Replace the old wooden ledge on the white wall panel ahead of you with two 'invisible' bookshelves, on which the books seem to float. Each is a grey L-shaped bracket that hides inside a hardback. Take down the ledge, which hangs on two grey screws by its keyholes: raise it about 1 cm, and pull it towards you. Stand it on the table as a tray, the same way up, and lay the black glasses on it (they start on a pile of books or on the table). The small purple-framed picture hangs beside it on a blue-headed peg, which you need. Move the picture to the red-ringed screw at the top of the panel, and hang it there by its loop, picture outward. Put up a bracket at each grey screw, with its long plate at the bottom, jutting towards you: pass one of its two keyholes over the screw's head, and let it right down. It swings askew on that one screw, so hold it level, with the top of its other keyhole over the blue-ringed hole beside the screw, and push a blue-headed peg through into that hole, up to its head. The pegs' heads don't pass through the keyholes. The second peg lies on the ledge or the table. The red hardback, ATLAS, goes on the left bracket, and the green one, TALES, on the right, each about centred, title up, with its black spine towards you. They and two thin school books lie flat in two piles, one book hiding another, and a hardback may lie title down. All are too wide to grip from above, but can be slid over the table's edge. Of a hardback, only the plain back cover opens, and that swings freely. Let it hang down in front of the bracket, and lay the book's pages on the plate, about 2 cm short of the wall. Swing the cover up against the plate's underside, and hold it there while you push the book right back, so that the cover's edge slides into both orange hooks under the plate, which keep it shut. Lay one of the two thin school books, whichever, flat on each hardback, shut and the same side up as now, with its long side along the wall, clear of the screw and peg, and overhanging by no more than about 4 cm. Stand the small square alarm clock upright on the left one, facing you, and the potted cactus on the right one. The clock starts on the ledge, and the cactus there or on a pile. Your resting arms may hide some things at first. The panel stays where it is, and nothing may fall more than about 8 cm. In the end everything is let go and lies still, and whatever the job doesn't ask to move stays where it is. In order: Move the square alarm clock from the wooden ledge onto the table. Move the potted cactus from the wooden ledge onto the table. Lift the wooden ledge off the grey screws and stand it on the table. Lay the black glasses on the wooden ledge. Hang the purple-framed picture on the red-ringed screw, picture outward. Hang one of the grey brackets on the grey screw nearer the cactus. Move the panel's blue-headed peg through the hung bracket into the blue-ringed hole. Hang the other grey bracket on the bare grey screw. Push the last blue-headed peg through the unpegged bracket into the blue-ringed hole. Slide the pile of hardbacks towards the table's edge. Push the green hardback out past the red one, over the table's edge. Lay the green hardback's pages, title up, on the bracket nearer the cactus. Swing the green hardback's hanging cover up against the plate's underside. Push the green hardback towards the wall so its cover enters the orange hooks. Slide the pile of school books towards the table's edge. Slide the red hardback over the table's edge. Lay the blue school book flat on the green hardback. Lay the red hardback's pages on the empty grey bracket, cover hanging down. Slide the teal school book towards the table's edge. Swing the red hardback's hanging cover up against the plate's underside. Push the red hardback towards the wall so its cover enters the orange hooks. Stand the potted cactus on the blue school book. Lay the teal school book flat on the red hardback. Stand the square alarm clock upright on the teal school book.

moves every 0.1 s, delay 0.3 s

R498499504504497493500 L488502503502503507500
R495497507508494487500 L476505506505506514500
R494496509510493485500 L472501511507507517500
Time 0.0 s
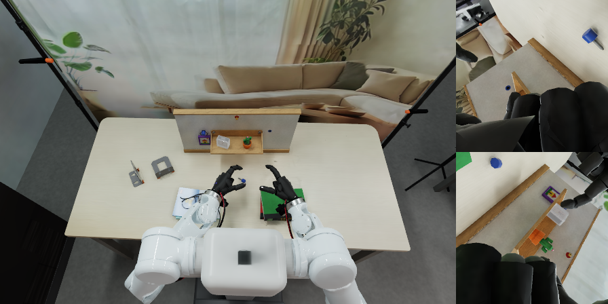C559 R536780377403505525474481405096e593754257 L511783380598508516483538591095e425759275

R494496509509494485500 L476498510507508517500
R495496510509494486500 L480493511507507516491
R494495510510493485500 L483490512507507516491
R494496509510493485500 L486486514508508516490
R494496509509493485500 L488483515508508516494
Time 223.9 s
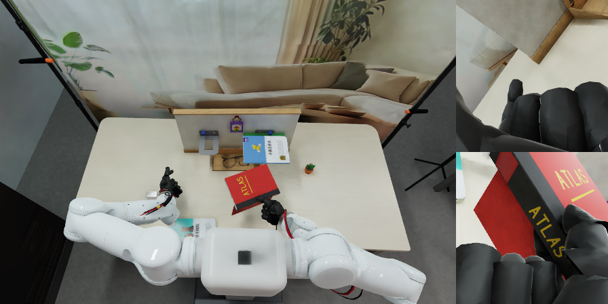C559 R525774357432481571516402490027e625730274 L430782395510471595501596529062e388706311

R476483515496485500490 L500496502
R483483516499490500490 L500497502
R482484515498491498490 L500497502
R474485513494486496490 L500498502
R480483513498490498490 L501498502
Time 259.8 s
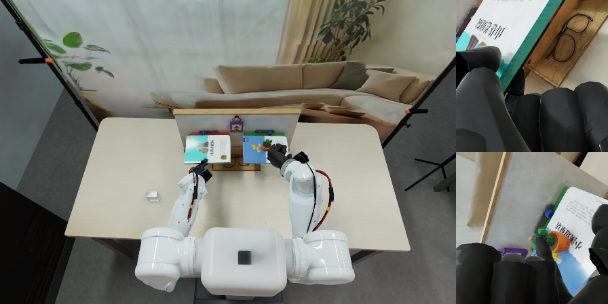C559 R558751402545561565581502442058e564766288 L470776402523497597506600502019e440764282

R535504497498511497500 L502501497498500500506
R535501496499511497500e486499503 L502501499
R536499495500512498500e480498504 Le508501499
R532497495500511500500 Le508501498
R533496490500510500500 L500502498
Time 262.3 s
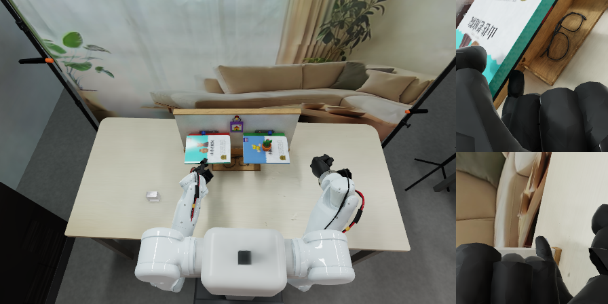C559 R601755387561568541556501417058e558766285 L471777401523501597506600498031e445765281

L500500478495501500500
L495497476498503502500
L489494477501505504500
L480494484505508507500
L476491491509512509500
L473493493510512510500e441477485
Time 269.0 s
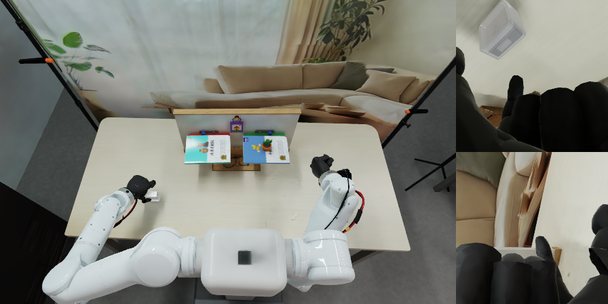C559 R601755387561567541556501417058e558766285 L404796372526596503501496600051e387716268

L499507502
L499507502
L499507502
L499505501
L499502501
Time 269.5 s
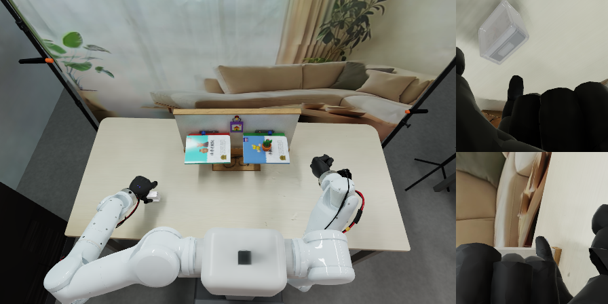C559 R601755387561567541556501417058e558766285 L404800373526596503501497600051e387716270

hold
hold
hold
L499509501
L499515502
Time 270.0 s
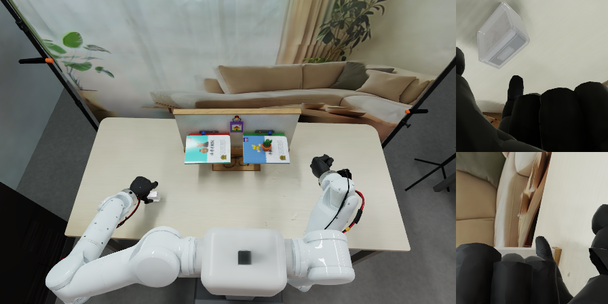C559 R601755387561567541556501417058e558766285 L404801373526596503501497600051e387718271

L500516501
L500512502
L500510502
L500508501
L500505501
L500505501
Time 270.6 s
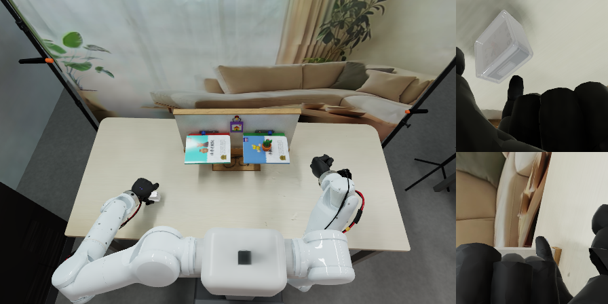C559 R601755387561567541556501417058e558766285 L404808374526597503501496600051e388722272

L501506501
L501507500
L500506500
L500503500500500500479
L500501500500500500479
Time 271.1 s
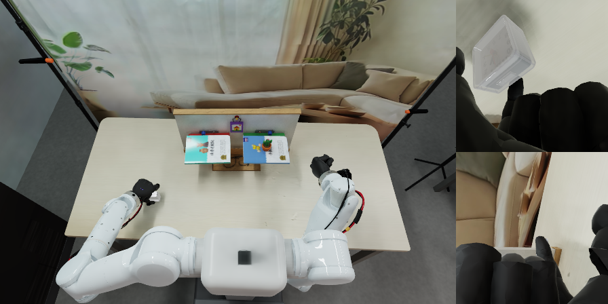C559 R601755387561567541556501417058e558766285 L404811374526597503501496600051e390725273

L500500500500500500492
hold
hold
hold
L500500500500500500478
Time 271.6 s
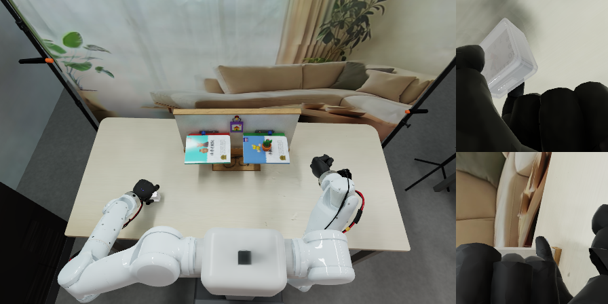C559 R601755387561567541556501417058e558766285 L404812374526597503501496600033e390726273

L500500500500500500478
L500500500500500500489
L500500500500500500489
L500500500500500500489
hold
hold
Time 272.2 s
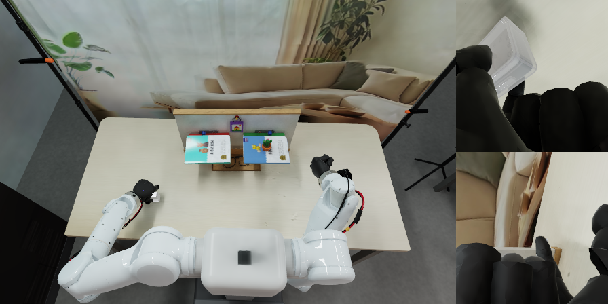C559 R601755387561567541556501417058e558766285 L404812374526597503501496600025e389724273

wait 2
L501486498
L502472495
L513464508500498498490
L524464519498497496490
L531462527499497496490
L532460531500497496490
L533459529499498497490
L532459526499498498490
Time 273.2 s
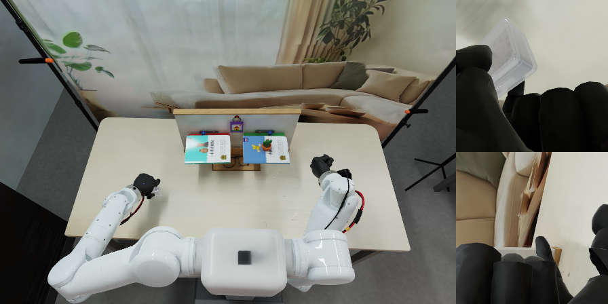C559 R601755387561567541556501417058e558766285 L411797379530595501495500600025e387719274

L532457524
L531457521500502500490
L533457520501503501490
L534457520503503502490
L534467518503502501490
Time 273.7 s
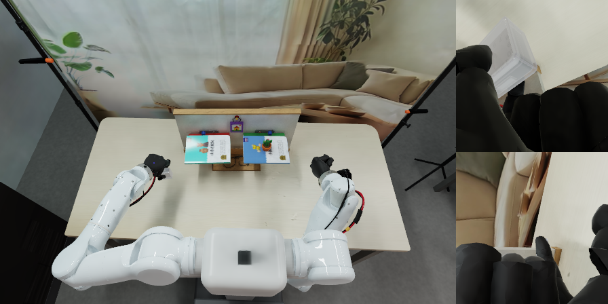C559 R601755387561567541556501417058e558766285 L426777391533594499492504600025e387721282

L532476517503501500490
L531482516503501499490
L531485517503501499490
L532489517503500499490
L532491518503500498490
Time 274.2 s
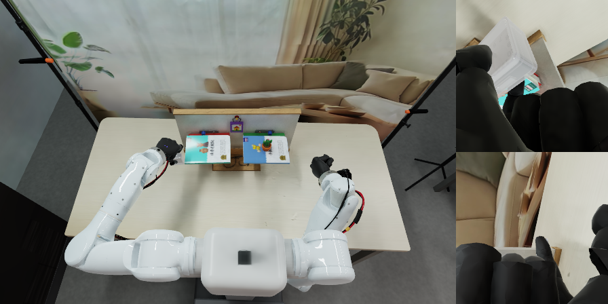C559 R601755387561567541556501417058e558766285 L442762401532595502494499600025e391727294

L531493518
L530493518501500501490
L531493518
L530494516500502502490
L526495513499503504490
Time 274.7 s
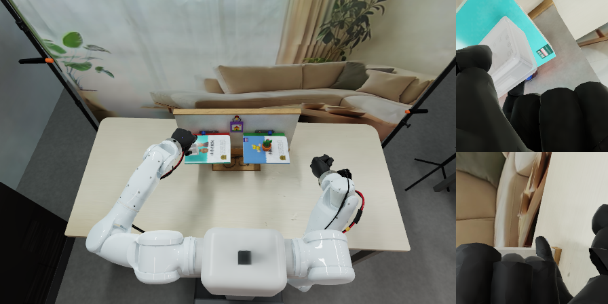C559 R601755387561567541556501417058e558766285 L458758410532594506494496600025e400736306

L521496511499503504490
L518497509500503503490
L513498507500502503490
L507503504
L502507502
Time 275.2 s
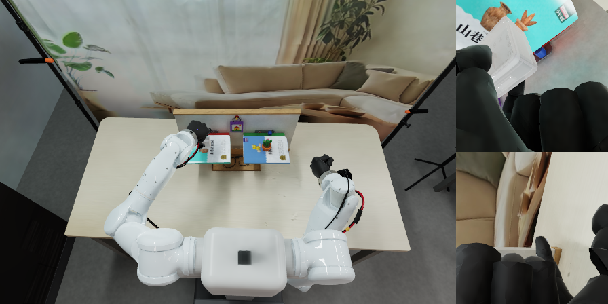C559 R601755387561567541556501417058e558766285 L470755416528596504498496600025e409738318

L501509500
L501510499
L501509500
L501509500
L501508500
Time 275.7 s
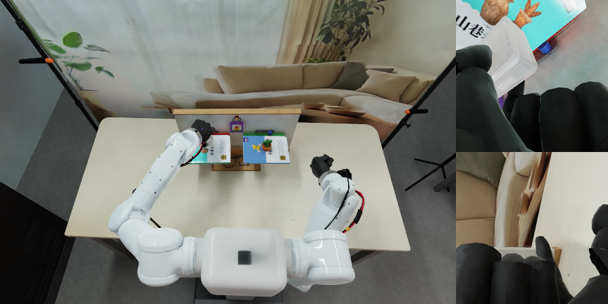C559 R601755387561567541556501417058e558766285 L472758418526596504499496600025e411739320

L501505500
L500502500
hold
hold
hold
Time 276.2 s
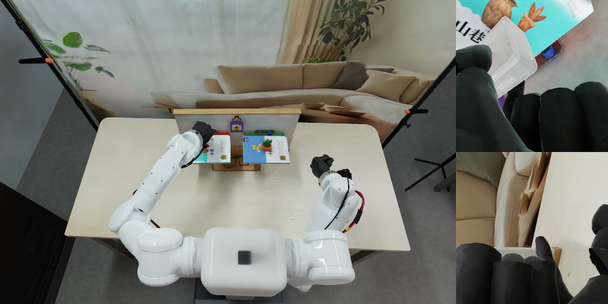C559 R601755387561567541556501417058e558766285 L473760418526596504499496600025e411740319

L500506499
L500510499
L499509499
L499505500
L500504500
L498504500499501500514
L496502500
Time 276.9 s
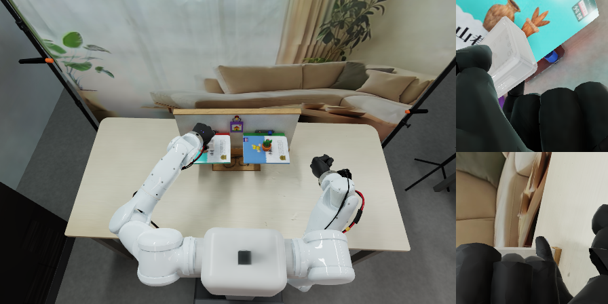C559 R601755387561567541556501417058e558766285 L473763418526596504499496600025e411740318

L493499501500500500509
L493498502501499500505
L494499501500500500517
L494500501500500500516
L496499501500500500508
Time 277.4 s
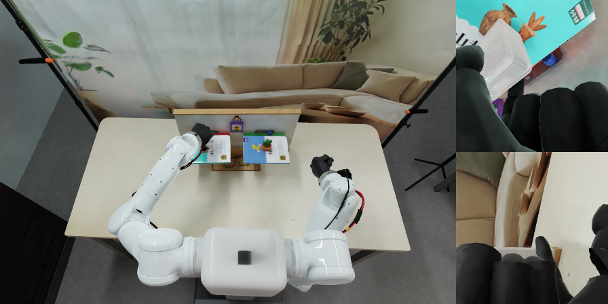C559 R601755387561567541556501417058e558766285 L471764418526596504499496600034e410740318

hold
hold
hold
hold
L499484499
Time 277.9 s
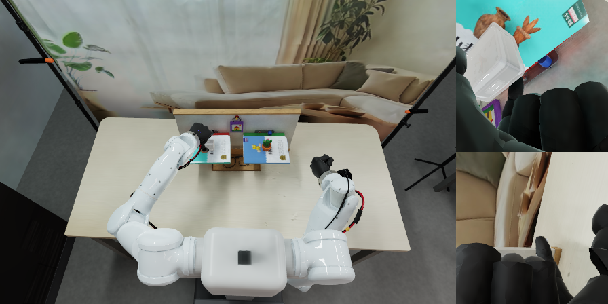C559 R601755387561567541556501417058e558766285 L470763418526596504500496600049e409739317

L499468498
L489466494502498500500
L478476487502496500500
L482488489500497500500
L482495489500497500500
L474500485500495500500
L469501483501494500500
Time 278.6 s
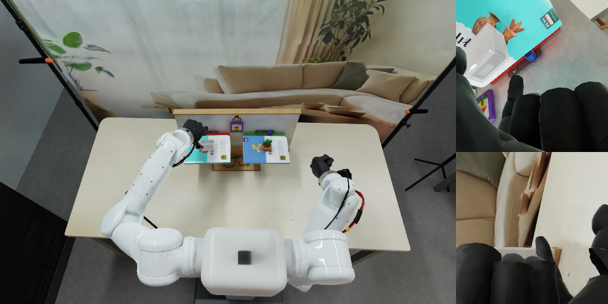C559 R601755387561567541556501417058e558766285 L463752414526597504496497600049e404736315

L482500489
L482500489500497500500
L475501485500496500500
L468501484501495500500
L481501489500497500500
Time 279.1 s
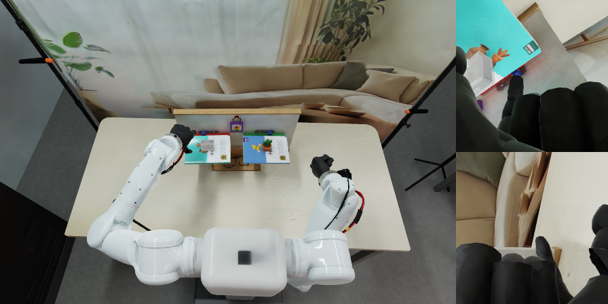C559 R601755387561567541556501417058e558766285 L450753408525597506488497599049e397732305

L481500489500496500500
L475501485500495499500
L469501483500495500500
L481501489500497501500
L481501489501497501500e491480482
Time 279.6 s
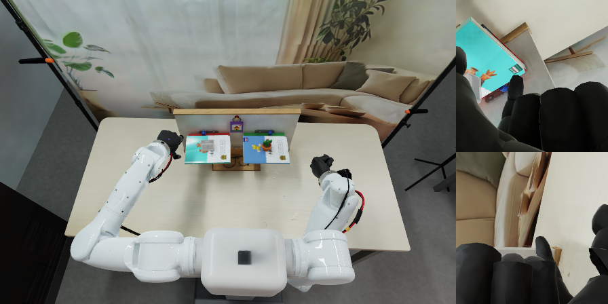C559 R601755387561567541556501417058e558766285 L436753401525596508480497598050e390726294

L475501485501496500500e491478475
L470501484500495500500
L480501489500496500500
L484500491500497500500
L485500491500498500500
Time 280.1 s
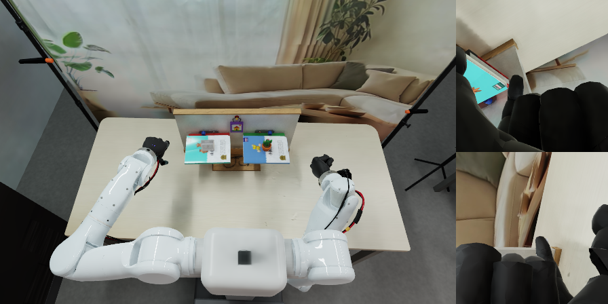C559 R601755387561567541556501417058e558766285 L423754394524597510473496596050e386718282

L486500492500497500500
L489500493
L492500495500499500500
L493500496
L493501496500499500500
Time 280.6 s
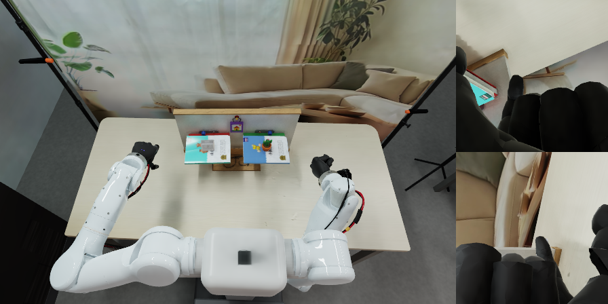C559 R601755387561567541556501417058e558766285 L416754390524597511468497595050e387721275

L493501496
L493501496500498500500
L493500497
L496500498
hold
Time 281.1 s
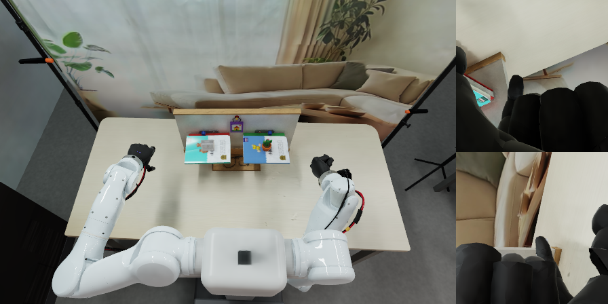C559 R601755387561567541556501417058e558766285 L412754388523596512466497594050e389722272

hold
hold
hold
hold
hold
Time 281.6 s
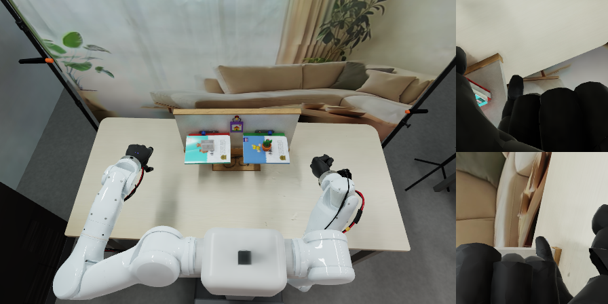C559 R601755387561567541556501417058e558766285 L411754388523596512466497594050e389723271

hold
hold
hold
hold
hold
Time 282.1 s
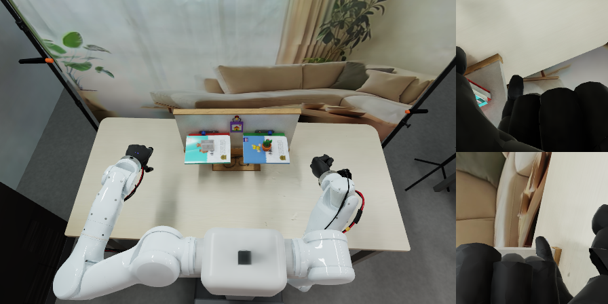C559 R601755387561567541556501417058e558766285 L411754387523596512466497594050e389723271

hold
hold
hold
hold
hold
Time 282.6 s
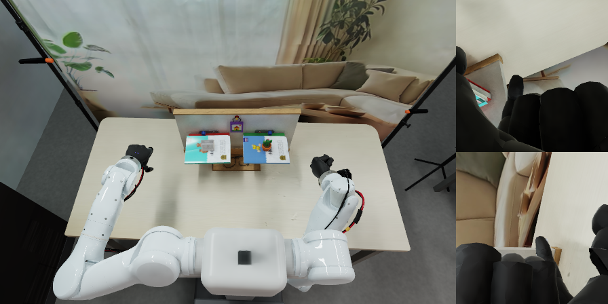C559 R601755387561567541556501417058e558766285 L411754387523596512466497594050e389723271

done
